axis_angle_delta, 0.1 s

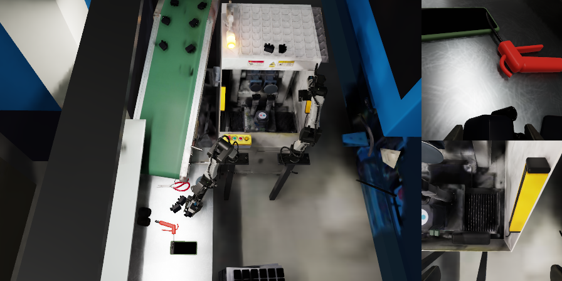R 279 -247 321, 48 -1 -88, 1 -100 2, 94. L -367 476 43, -73 49 -48, 43 87 24, 52. Camera -903 368 1954, 47 -1 -88, 0 -100 1

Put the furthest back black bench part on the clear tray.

right position: 0.0 0.0 0.0; gripper: 9.4
left position: 0.1 -0.2 0.0; rotation: -0.59 -0.78 0.22 0.7; gripper: 3.9
